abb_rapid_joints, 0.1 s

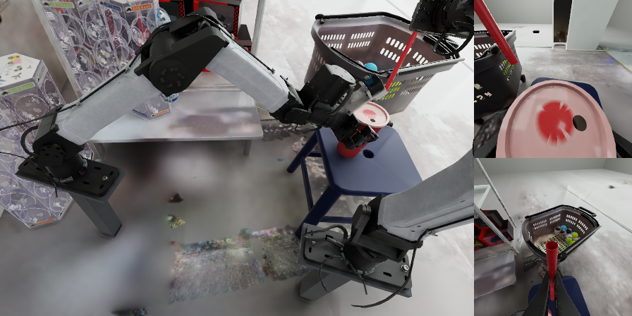R joints -6 77 69 -20 -7 -4, 426 -336 479, 89 3 -46, 3 -100 0, 9. L joints -62 147 107 19 0 0, 321 -307 260, 43 -83 -35, -89 -46 0, 94. Camera -229 -88 690, 61 10 -78, 27 -96 9
T_ROB_R: MoveAbsJ [-6.1,76.7,69.0,-19.7,-6.8,-4.0], vmax, fine, tool0;
T_ROB_R: g_MoveTo 8.7;
T_ROB_L: MoveAbsJ [-62.3,146.6,107.4,18.9,0.4,-0.1], vmax, fine, tool0;
T_ROB_L: g_MoveTo 94.4;

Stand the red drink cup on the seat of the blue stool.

T_ROB_R: g_MoveTo 0.0;
T_ROB_L: MoveAbsJ [-62.3,146.8,106.6,16.9,-0.1,-0.2], vmax, fine, tool0;
T_ROB_L: g_MoveTo 94.6;
